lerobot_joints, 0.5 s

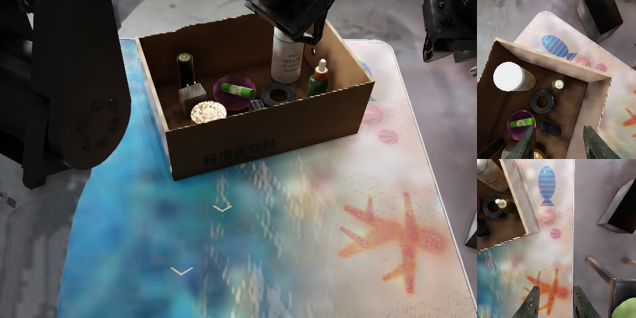R joints 2 92 90 -67 1 2, 362 -218 207, 36 0 -93, 0 -100 0, 35. L joints -30 123 121 -58 11 19, 446 -60 181, 33 -40 -85, -78 -62 -1, 49. Camera -81 21 554, 63 0 -78, 1 -100 0
{"right_j1.pos": 1.9, "right_j2.pos": 92.0, "right_j3.pos": 89.9, "right_j4.pos": -66.9, "right_j5.pos": 0.7, "right_j6.pos": 1.8, "right_grip.pos": 38, "left_j1.pos": -29.9, "left_j2.pos": 123.2, "left_j3.pos": 121.0, "left_j4.pos": -58.0, "left_j5.pos": 10.6, "left_j6.pos": 19.3, "left_grip.pos": 53}

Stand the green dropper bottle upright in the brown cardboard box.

{"right_j1.pos": 1.9, "right_j2.pos": 92.0, "right_j3.pos": 89.9, "right_j4.pos": -66.9, "right_j5.pos": 0.7, "right_j6.pos": 1.8, "right_grip.pos": 39, "left_j1.pos": -26.5, "left_j2.pos": 115.5, "left_j3.pos": 109.8, "left_j4.pos": -57.7, "left_j5.pos": 6.8, "left_j6.pos": 13.3, "left_grip.pos": 54}
